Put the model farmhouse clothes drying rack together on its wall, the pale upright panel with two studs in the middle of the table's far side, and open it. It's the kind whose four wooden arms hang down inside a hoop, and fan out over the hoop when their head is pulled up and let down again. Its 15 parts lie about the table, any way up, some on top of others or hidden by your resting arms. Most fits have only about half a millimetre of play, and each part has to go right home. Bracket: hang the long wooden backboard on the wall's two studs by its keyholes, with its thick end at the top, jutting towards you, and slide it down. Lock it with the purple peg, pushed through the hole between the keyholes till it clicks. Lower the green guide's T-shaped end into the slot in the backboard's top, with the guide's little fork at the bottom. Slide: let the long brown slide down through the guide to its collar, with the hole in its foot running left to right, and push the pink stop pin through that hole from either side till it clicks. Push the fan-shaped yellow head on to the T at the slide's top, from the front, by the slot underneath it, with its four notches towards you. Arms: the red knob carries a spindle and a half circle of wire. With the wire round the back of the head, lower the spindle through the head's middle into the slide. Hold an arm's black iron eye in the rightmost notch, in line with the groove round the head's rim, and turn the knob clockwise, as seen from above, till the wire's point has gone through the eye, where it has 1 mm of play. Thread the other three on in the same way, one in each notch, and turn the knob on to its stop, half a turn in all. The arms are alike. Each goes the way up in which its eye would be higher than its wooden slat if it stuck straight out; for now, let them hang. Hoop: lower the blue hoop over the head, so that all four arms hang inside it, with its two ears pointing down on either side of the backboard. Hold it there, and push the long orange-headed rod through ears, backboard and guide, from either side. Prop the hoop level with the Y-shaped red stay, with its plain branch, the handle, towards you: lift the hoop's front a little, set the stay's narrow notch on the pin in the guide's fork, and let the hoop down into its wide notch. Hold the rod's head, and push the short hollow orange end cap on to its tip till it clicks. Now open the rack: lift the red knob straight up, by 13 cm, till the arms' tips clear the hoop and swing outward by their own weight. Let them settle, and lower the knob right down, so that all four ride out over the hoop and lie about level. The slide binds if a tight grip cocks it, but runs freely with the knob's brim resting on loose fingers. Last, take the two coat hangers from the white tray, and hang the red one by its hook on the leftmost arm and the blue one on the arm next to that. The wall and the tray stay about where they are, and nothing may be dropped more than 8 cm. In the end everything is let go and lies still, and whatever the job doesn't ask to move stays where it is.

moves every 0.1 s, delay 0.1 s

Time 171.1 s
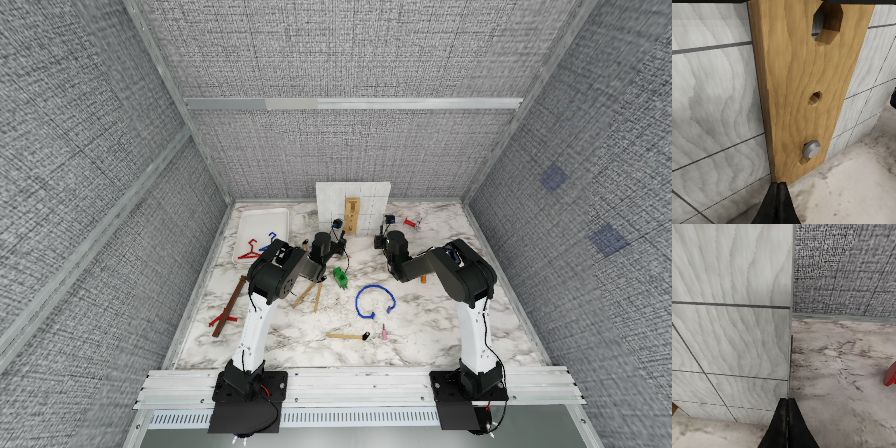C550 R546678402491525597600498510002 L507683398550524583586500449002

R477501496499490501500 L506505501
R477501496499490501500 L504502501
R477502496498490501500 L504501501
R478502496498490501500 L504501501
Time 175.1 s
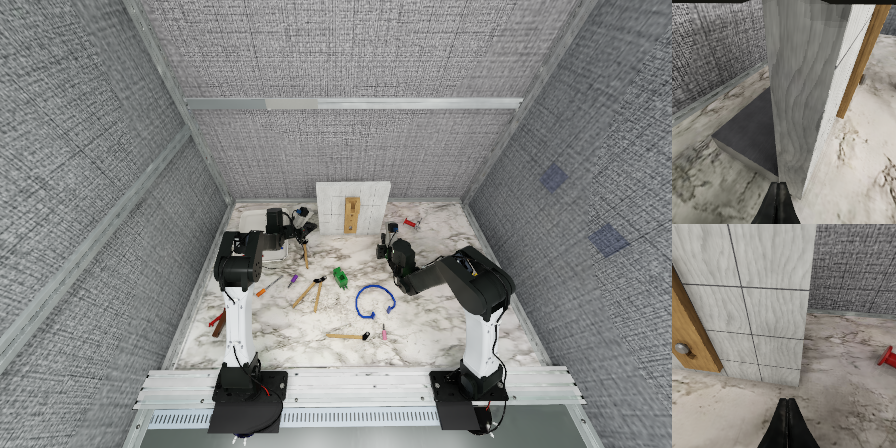C550 R544675390484525596599500517002 L478682405581532548551501414002

L501498496
L501498495
L500499495
L500499496
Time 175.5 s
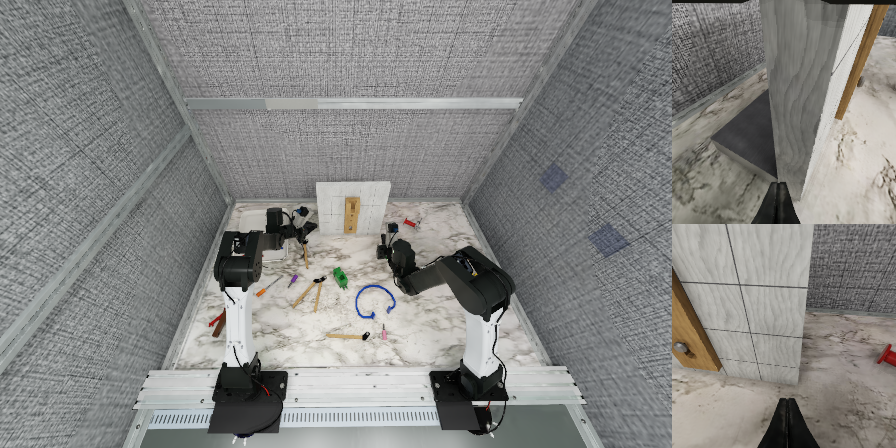C550 R545675389484525595599500517002 L479681405582531547550500413002

L499500497
L499500498
L499500499
L498500499
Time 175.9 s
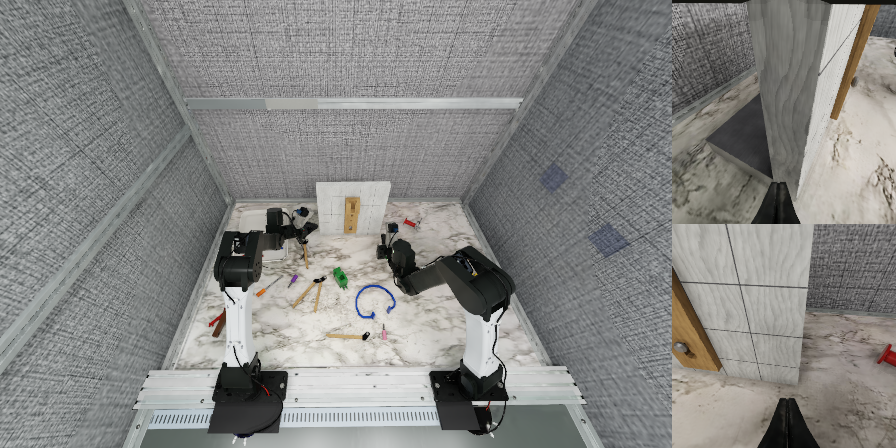C550 R545675389484525595599500517002 L479681404583531546549500413002

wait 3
L501500499
L503499499
L505498499
L506498500
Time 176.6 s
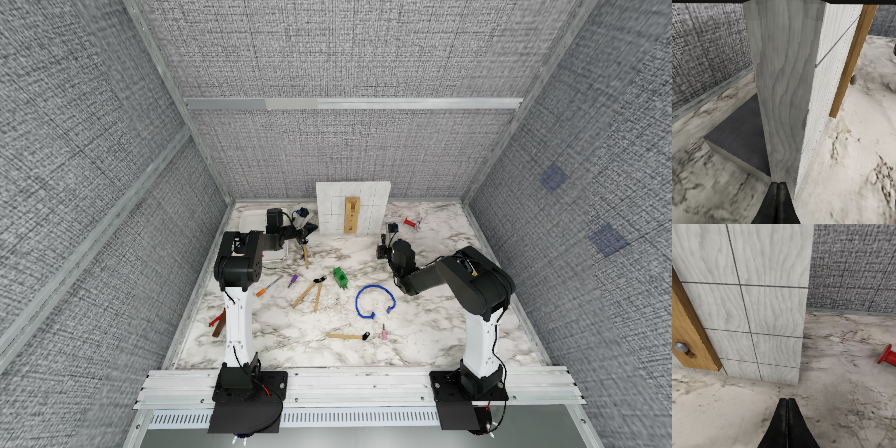C550 R545675389484525595599500517002 L479682404583531546548500413002

L508497500
L509496501
L509496501
L508495502
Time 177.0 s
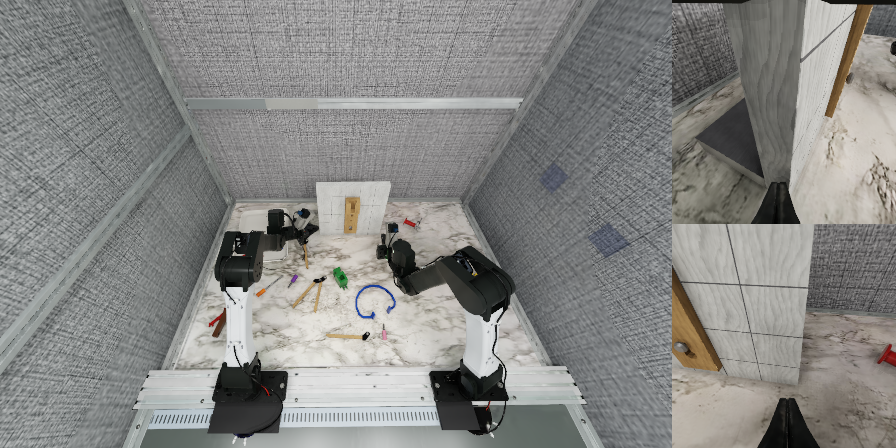C550 R545675389484525595599500517002 L480683403583532545548499412002

L510495502
L512494502
L513494502
L515494501
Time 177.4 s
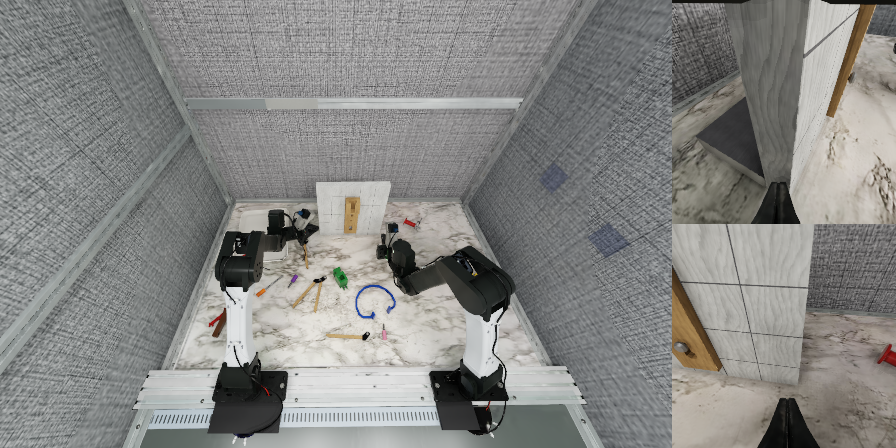C550 R545675389484525595599500517002 L480683403583532546549499413002

L515493501
L515493500
L515493500
L515492500
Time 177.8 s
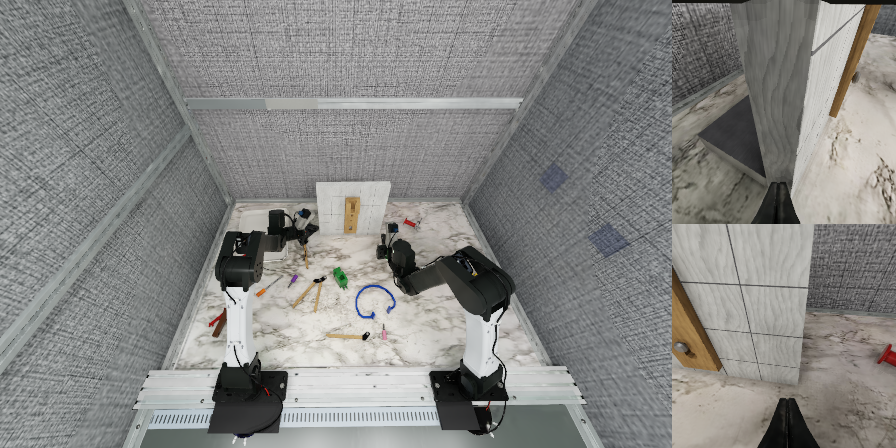C550 R545675389484525595599500517002 L480683404582532547550499413002

L515492499
L515492499
L514492499
L514492498502502499500
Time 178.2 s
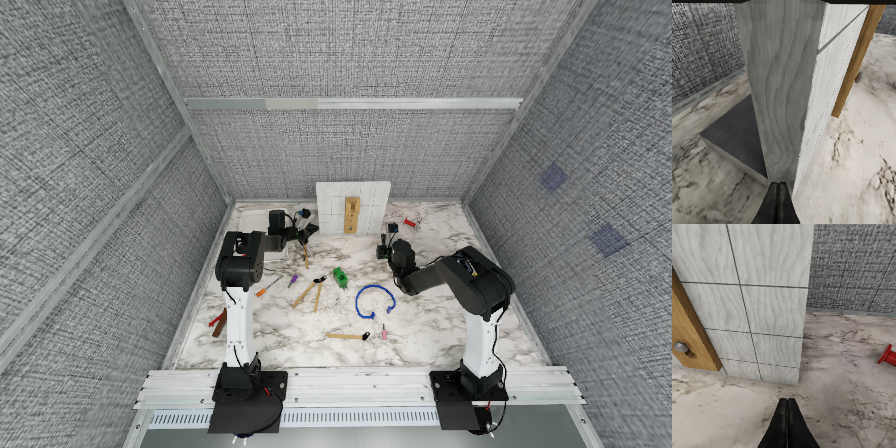C550 R545675389484525595599500517002 L480683404581533548551499414002

L514492498502502499500
L514492498502503499500
L513492498502503499500
L513492497502503499500
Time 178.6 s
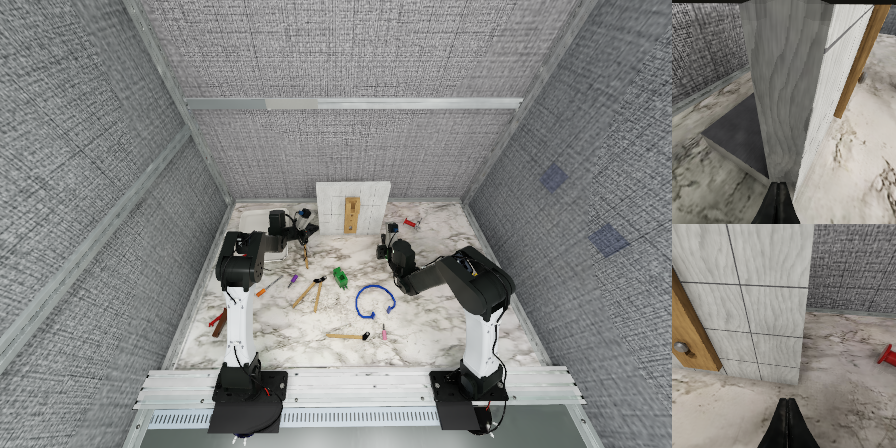C550 R545675389484525595599500517002 L480684404581533549552498415002

L513492497502503499500
L509492495502504499500
L504492494502504499500
L498491492502504500500
L492491490501503500500
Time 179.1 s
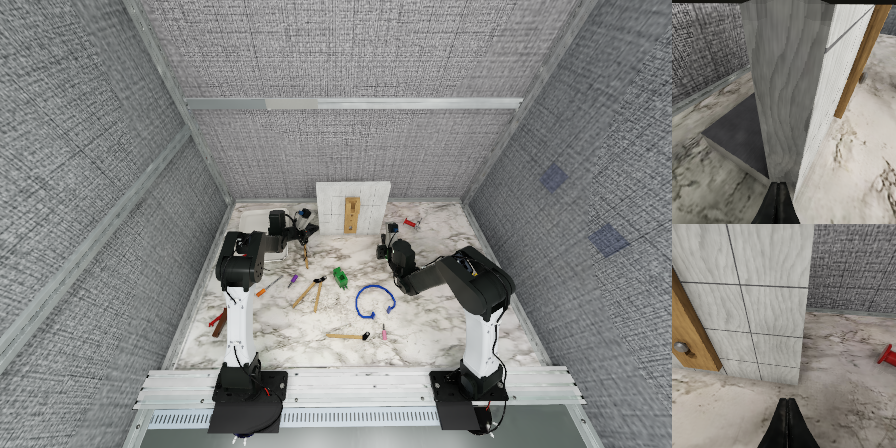C550 R545675389484525595599500517002 L480684404581533549552499415002

L486490490501503499500
L480490490
L475491492500502499500
L469491494499500500500
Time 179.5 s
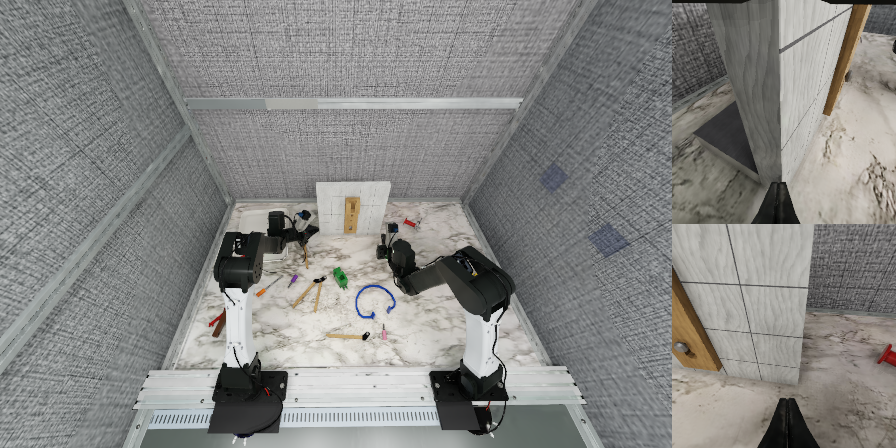C550 R545675389484525595599500517002 L480683401583532546549499413002

L463491497
L460492497499496501500
L461500492495494504500
L461507488490492507500
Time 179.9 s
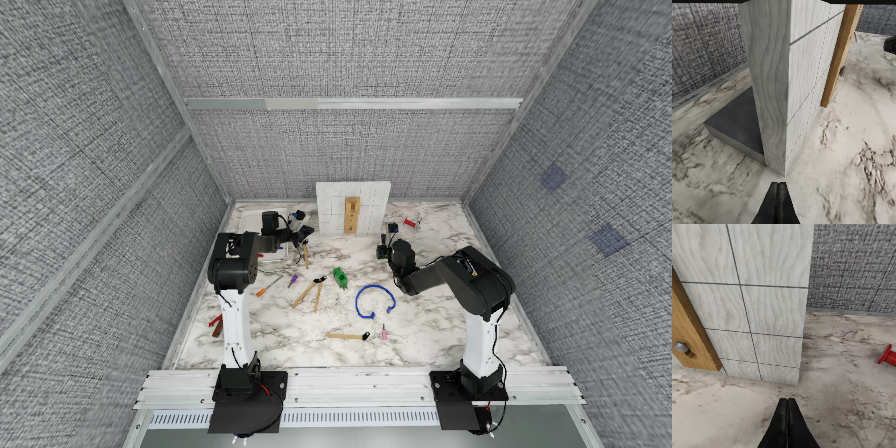C550 R545675389484525595599500517002 L475682399582533546549498413002

L464510476481489515534
L463513466474485523534
L465510451468482531517
L466509440463481537500
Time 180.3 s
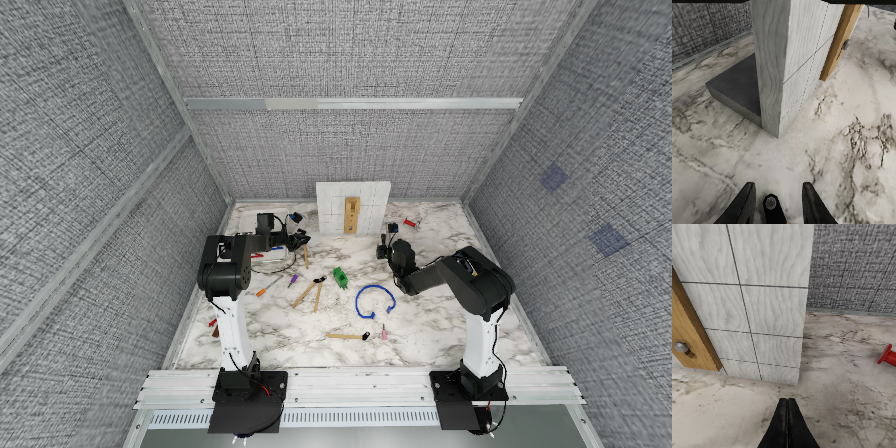C550 R545675389484525595599500517002 L469683392573551546557491418035

L471510429459481540500
L471513422457481541500
L466512420456479542500
L462505423457477543500
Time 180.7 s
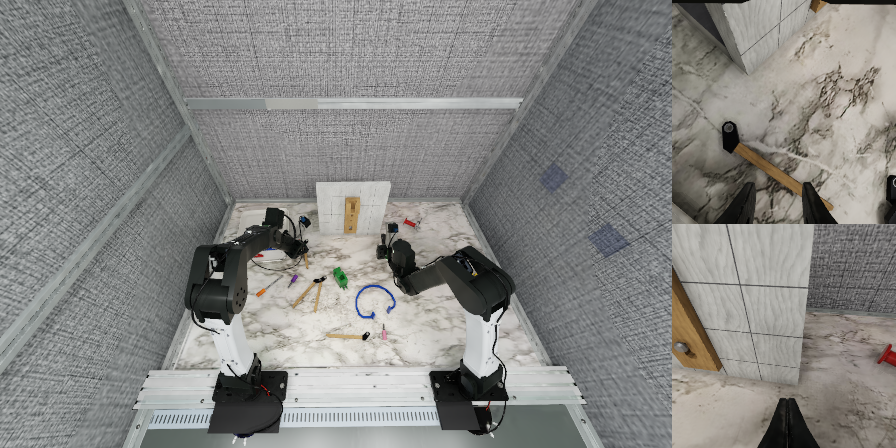C550 R545675389484525595599500517002 L468682374544584531570490429035

L465497433462479541500
L469492440467481538500
L474494455474486530500
L476501466479489523500
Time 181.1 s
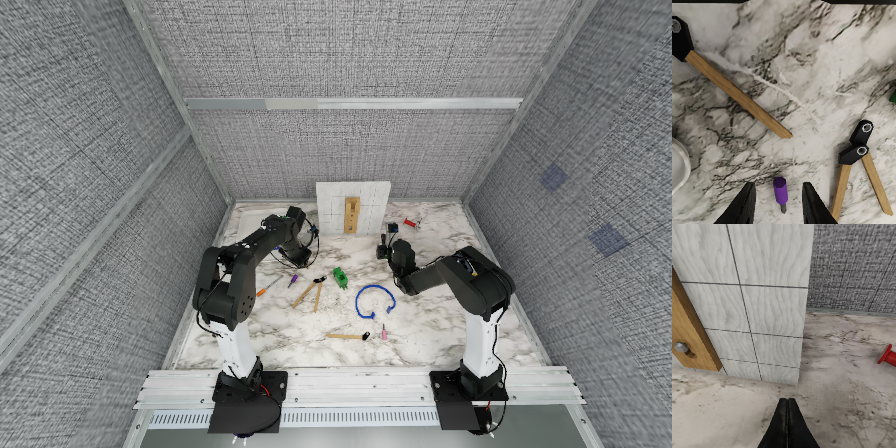C550 R545675389484525595599500517002 L467680358509599507581497441035

L475505476484491516500
L476505483488493512500
L478502489492494509500
L481501493494495507500
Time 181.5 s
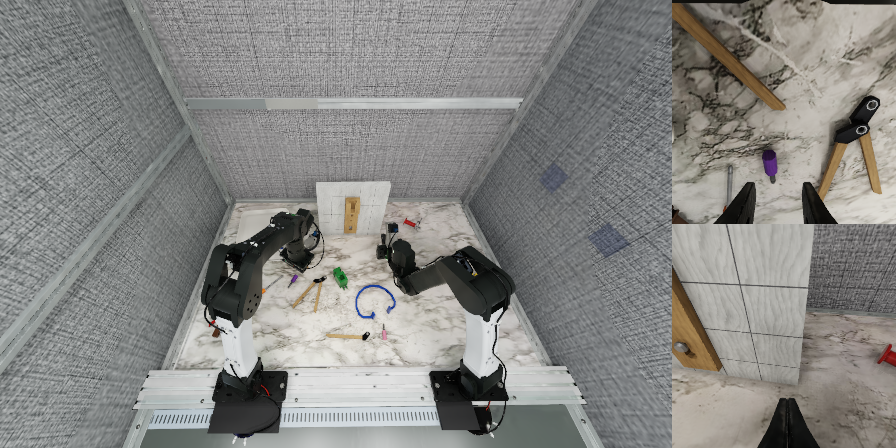C550 R545675389484525595599500517002 L465680353497600497584501446035

L483501495494496506500
L484502495494497505500
L486502496495497504500
L489502495496498503500
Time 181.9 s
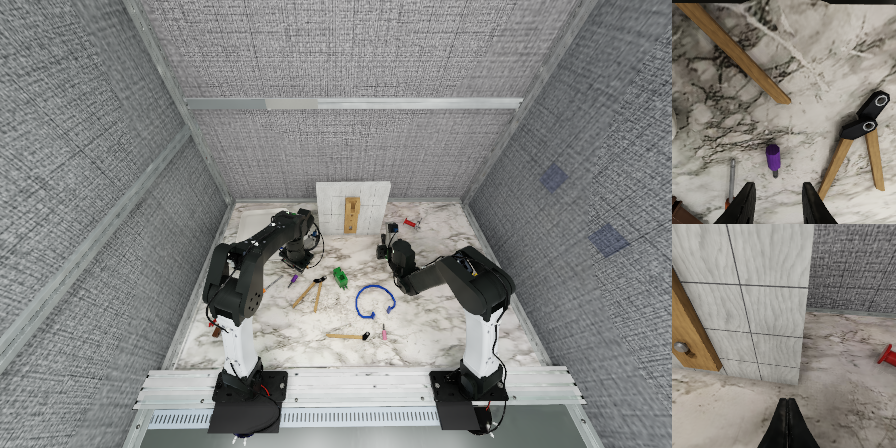C550 R545675389484525595599500517002 L464680352494600494584502446035

L492500498498498502500
L496499500
hold
hold
